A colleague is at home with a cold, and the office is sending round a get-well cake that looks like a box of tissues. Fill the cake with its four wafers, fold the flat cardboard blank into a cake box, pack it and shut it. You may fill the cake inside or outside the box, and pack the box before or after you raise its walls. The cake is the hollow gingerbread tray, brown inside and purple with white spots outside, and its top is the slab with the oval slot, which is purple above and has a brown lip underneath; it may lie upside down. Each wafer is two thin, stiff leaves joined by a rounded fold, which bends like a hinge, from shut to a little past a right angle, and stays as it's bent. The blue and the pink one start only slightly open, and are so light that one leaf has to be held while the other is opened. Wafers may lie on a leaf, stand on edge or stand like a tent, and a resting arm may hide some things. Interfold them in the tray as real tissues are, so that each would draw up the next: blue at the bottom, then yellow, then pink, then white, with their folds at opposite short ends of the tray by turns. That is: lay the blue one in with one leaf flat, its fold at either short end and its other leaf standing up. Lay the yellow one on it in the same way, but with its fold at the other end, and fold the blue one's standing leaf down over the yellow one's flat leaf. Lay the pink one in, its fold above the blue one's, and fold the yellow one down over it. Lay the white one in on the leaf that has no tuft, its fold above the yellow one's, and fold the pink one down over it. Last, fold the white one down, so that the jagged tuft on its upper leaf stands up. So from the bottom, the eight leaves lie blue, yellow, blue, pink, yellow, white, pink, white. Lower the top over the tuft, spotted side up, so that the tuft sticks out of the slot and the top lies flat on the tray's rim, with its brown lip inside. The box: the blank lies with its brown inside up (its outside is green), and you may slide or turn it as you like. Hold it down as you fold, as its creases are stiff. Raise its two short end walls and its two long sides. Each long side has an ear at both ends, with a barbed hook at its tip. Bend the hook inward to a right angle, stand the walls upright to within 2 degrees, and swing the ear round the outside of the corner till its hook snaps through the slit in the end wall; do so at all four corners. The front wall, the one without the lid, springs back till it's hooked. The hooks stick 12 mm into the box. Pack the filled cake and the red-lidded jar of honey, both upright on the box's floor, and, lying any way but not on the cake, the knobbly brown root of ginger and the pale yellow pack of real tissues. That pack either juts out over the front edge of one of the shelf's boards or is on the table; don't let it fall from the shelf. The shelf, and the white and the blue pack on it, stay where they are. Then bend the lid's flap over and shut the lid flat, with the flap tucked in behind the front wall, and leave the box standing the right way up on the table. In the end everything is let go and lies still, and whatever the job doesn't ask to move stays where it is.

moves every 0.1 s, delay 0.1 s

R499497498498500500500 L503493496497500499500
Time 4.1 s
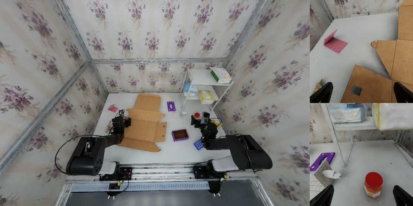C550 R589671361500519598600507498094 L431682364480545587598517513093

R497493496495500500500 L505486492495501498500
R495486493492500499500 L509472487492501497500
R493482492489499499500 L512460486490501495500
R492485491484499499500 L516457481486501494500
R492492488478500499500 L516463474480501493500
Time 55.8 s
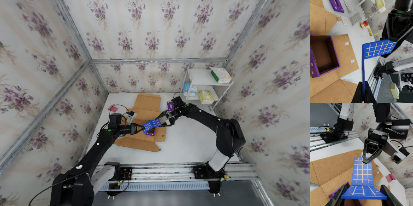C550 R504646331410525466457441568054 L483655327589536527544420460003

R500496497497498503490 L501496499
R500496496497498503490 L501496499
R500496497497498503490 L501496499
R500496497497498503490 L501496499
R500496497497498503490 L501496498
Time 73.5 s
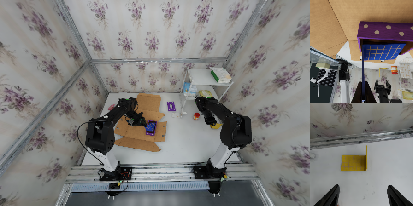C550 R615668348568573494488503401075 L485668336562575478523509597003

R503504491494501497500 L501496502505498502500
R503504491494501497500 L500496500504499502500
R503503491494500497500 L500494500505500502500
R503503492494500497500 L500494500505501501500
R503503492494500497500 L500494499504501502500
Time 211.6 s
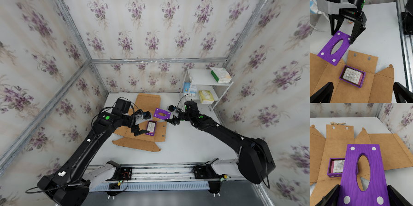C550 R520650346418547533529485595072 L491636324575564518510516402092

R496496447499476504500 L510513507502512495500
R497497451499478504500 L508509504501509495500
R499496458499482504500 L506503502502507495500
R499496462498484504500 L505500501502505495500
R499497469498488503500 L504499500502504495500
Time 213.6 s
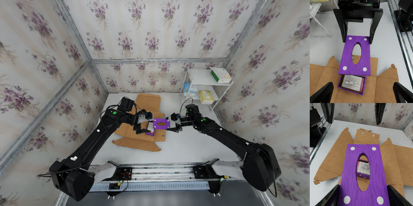C550 R518650332410543510504484599072 L493640326578561511501516401092

R500497486498496501500
R500499490498497500500
R500502494
R501502497
R500501498
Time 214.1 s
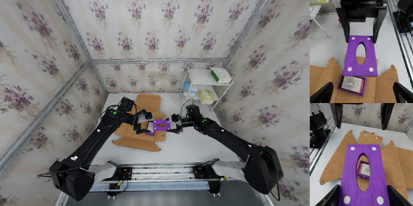C550 R518649329410542507501485599072 L494640326579560510501516401092

R500501498
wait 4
L508507503
L516514505501501500500
L521517506
L523518507
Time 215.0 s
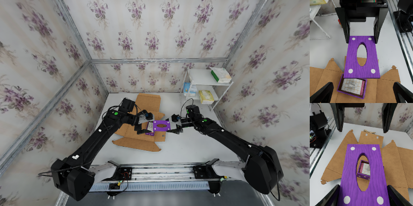C550 R518649328410542506500486599072 L497644326580560508498516401092

L520515510
L518513510501496501500
L514510510501496501500
L511508508501496502500
L506505508501496502500
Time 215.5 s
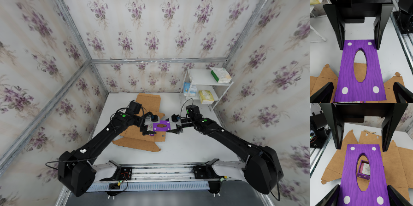C550 R518649328410542506500486599072 L503648327580559508497516401092

L504504506501497502500
L502504505500497502500
L501505504500497502500
L501505503499497503500
L501505503499497503500
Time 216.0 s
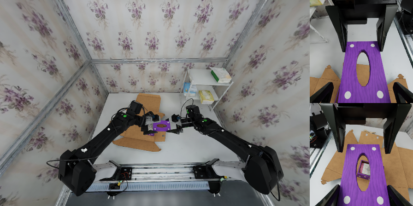C550 R518649328410542506500486599072 L504648328581558509498518402092

L501504503499497503500
L501504503500498502500
L501503502500498502500
L501503502500498502500
L501503502500498502500
L501503502500498502500
L501503502500498502500
L501504502499498502500
L501504502499498502500
L501503502499498502500
L501503502500498502500
L501503502
L501503502
L501503502
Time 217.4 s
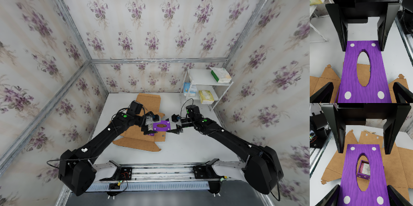C550 R518649328410542506500486599072 L504648328580559510499518402092

L501503502
L501503502
L500503501
L500503501
L500502501
L500502501
L501502501
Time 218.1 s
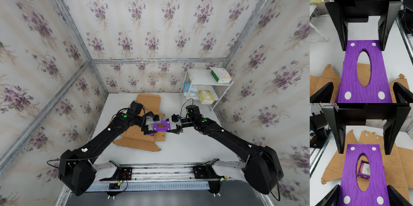C550 R518649328410542506500486599072 L504649328580559510500518402092

L501502501
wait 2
L500502501
hold
L500501501499499501495
L500501501499499501495
L500501501499500501490
L500500500500500500490
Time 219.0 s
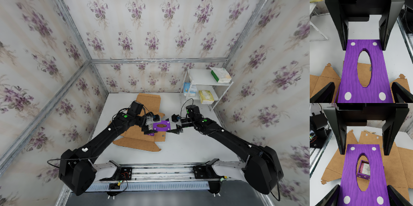C550 R518649328410542506500486599072 L504649329579560511500517402086

L500499500500500500490
L500498500500500500490
L500498500500500500490
L500497502501500500490
L500497502501500500495
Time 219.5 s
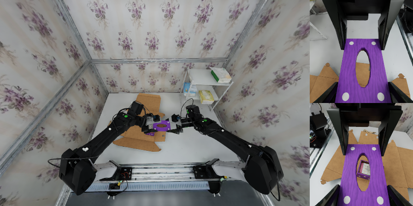C550 R518649328410542507501485599072 L504650328579561510500516401073

L500497502501500500495
L500497502501500500495
L500497502501500500505
L500497502
L500497501
L500497501
L500497501
L500497501
L500497501
L500497501
L500497501
L500498502
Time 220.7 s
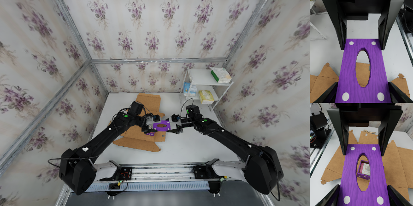C550 R518649328410542507501486599072 L504650328579561510500516401073

L500498502
L500498501
L501498501
L501498501
L501498501
L500498501
L500498501
L500498501
L501498501
R500501500500500500520 L501498501
R501501500500500500520 L501498501
R501501500499501500512
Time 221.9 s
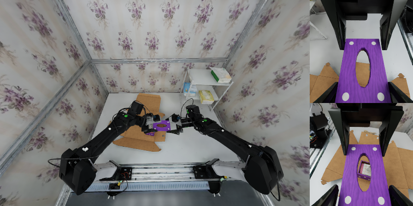C550 R518649328409542506500485599085 L504649328579561510500517401073

R501502502
R501502502
R501502503
R501503503
R501503503
R515497502499503499500
R529491501498504499500
R544489500496510497500
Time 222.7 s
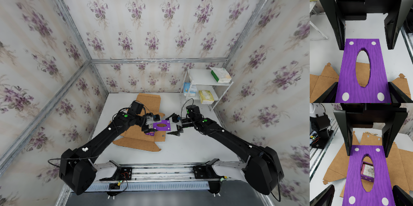C550 R521647327409541505499485599091 L504649329579561511500517401073

R551490501493516495500
R547495499490520493500
R541502499487522492500
R538508501485524491500 L500501499499495499500
R539512504484526491500 L501502500499491498500
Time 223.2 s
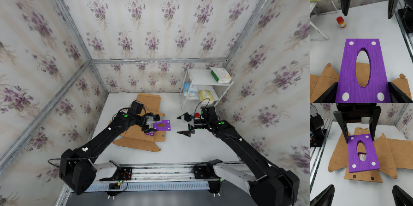C550 R538642326413545521518490598091 L504649329579560511500518402073

R540514505483528490500 L502505501499483497500
R541514505483529490500 L503505502499477496500
R541515504483530490500 L504503506500472495500
R542513505483530491500 L504501511500469494500
R543511505484530491500 L503501515500467494500
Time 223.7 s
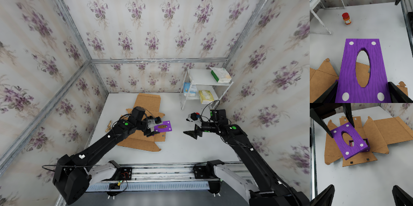C550 R549644326424555535543500590091 L506653327577559523518515403073

R543510506485530491500 L502501517500466494500
R543507505486530491500 L500501518500465493500
R544506504486530490500 L499501518501464493500
R545505504486530490500 L498501517501463492500
R546505504486530491500 L498499517502463492500
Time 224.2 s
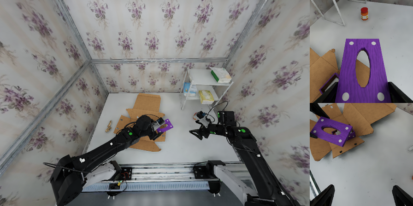C550 R564646326445568547570508571091 L510658328566558548551512415073

R546506503486531491500 L496501518502463492500
R546507502486531491500 L495504518501462492500
R546507501486530491500 L493510518500462493500
R547506501487531490500 L493512516500462493500
R547505501487531490500 L492511516501463493500
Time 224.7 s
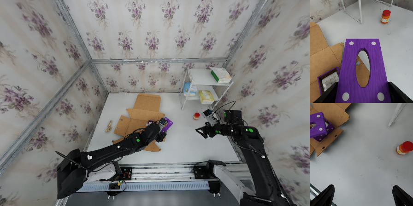C550 R577647326464578551587510548091 L512661329551556566575508435073

R546505501487530490500 L492508515503464492500
R545504501488529491500 L493503515504467492500
R542504500489527491500 L494500514505470492500
R537503499491524492500 L494501513505474493500
R533502500493521493500 L492505511505478494500
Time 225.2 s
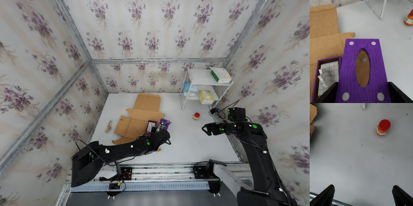C550 R590649326485588546598506519091 L513669332528556578593503464073

R529501500494518494500 L491506509505483496500
R525500501495515494500 L492503507505487497500
R520499501497513495500 L493498506505490497500
R517499501498511495500 L493496505505492498500
R516498501498510496500 L492496505504493500500
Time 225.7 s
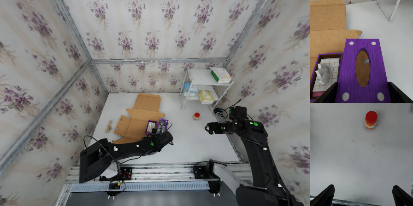C550 R595650325493590543600504508091 L513672333522555581597500474073

R514498502498508496500 L492497504504494501500
R513498502499508496500 L492498504504494501500
R513498502499507496500 L492497504504494501500
R513498502499507496500 L492498504504495501500
R512498502499507497500 L493498503504495501500
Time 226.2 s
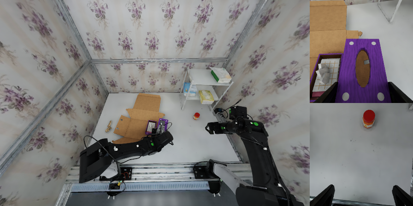C550 R595650325494590543600504507091 L513672333521554581597499475073

R512498502499507497500 L493498503504495501500
R512498502499507497500 L492498503504495502500
R512498503499507497500 L492499503504495502500
R512498503499507497500 L492499503503495502500
R510499502500506497500 L492499503503495502500
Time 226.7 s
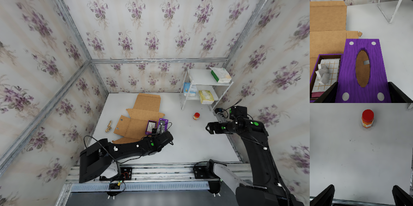C550 R596649325495590542600503506091 L513672333522554581597499475073

R509499502500505497500 L492499503503495502500
R508499502500505497500 L492499503503495502500
R508499502500504497500 L492499503503495502500
R508499502500504497500 L493499503503495502500
R507499502500504498500 L494499502502497502500
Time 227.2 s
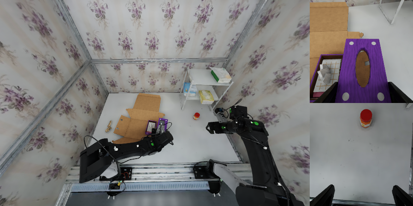C550 R596649325496591542600503504091 L512671334519553583597500477073

R507499502500504498500 L496500501
R507499502500504498500 L497500500
R507499502500504498500 L497500500
R507499502500504498500 L497500500
R507499502500504498500 L497500500
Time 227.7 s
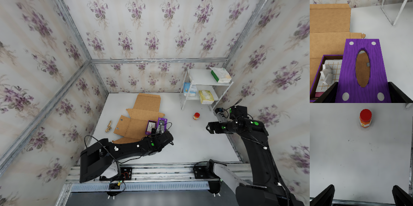C550 R597649325496591542600503504091 L512671334518552583598500478073

R505499502500503498500 L498500500
R503498502 L498500500
R502499502
R501499502
R501499502
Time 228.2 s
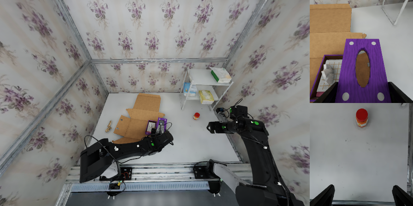C550 R598649325499591542600501501091 L511671334517552584598501479073

R501499502
R501499502
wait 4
L487501502
L475502505
L465503507501501499500
L463499511501501496500
L470498510501503495500
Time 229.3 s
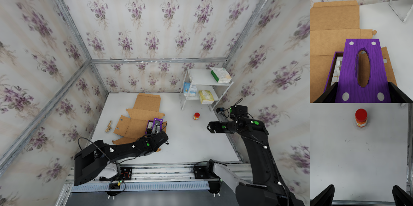C550 R598649325499591541600501501091 L501674335514553584598504481073

L476497509501505495500
L485499506500506495500
L492500505500506496500
L501501503500506496500
L505502501501505496500
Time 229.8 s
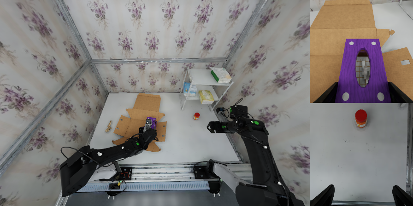C550 R598649326499591542600501501091 L489675338514553584598503482073

L507500500501504496500
L507498501501504496500
L507497501501504496500
L506498501501503497500
L505498501500503497500
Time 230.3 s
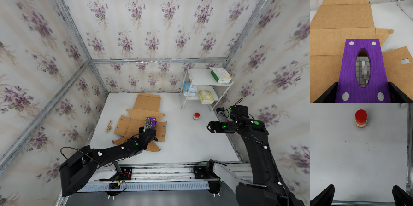C550 R598649326499591542600501501091 L489676338516552584598502480073

L505499501500503497500
L505498501500503497500
L505498501500503497500
L505498501500502497500
L504498501500502497500
L504498501500502497500
L504498501500502497500
L504498501500502497500
L504498501500502497500
L504498501500502497500
L504498501
L503499500
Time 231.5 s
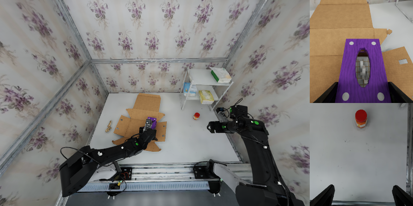C550 R598649326499591542600501501091 L490676338518552583598500479073

hold
L501504500
L501509500
L501513500
L501516500
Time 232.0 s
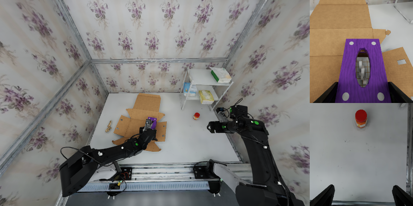C550 R598649326499591542600501501091 L491676338519552583598499479073

L501515500
L502513500499501499500
L503509500498501497500
L504506500497500495500
L503505499495500494500
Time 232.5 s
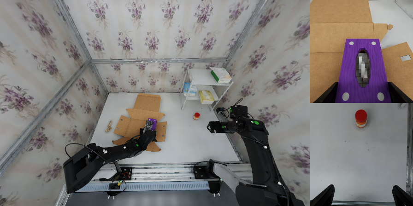C550 R598649326499591542600501501091 L491680338520553583598498478073

L503505498494500494500
L502505497494500494500
L503505497493500494500
L502505497494500494500
L502504497495499495500
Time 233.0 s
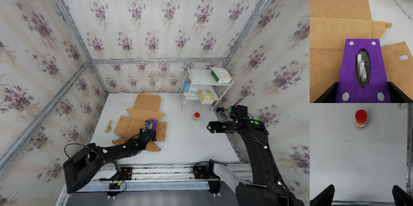C550 R598649326499591542600501501091 L491682338523556580597491478073

L502505498496499496500
L502507498497500497500
L501509498
L501510499
L501510499
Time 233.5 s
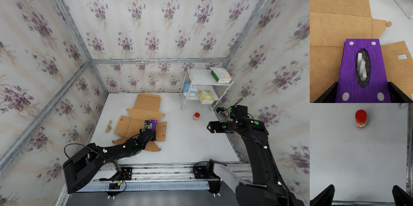C550 R598649326499591542600501501091 L492683337525557578597488478073

L501507499
L501505499
L500505499
L500505499
L500505499
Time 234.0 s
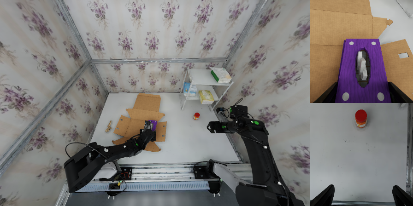C550 R598649326499591542600501501091 L492684337525557578597487478073

L500505499
L500505499
L500505499
L500504499
L500504498
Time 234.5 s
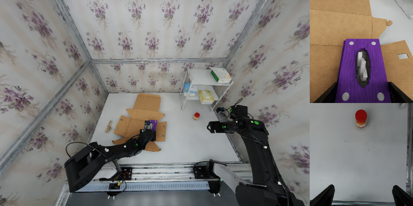C550 R598649326499591542600501501091 L492684337525556579597486479073

L499504498
L499504498
L498505500
L497504502
L496504503
L495505504
L495505504
L495505504499501503500
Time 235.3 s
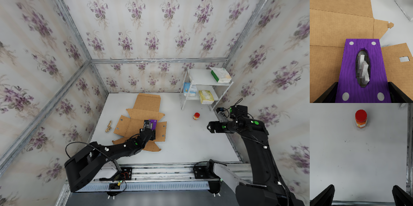C550 R598649326499591542600501501091 L491684339526556579596483480073

L495505504499501504500
L494505504499501504500
L493505504499500504500
L493505505499500504500
L494507504500500505500
